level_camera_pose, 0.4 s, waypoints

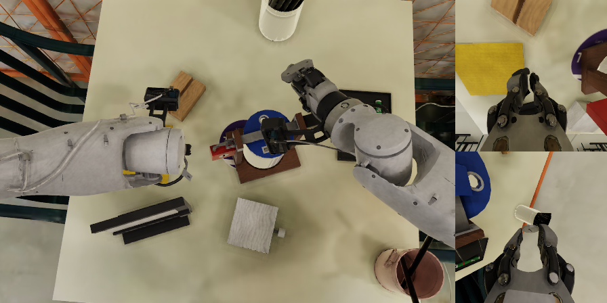R 125 698 309, -42 55 72, -33 -83 44, 31. L -121 874 215, 1 96 26, 100 0 -5, 0. Camera 915, 0 97 23, 100 0 0
R531674327458555572467417544031 L470718304501596526600500495000

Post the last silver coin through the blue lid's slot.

R522673317464543583509414549000
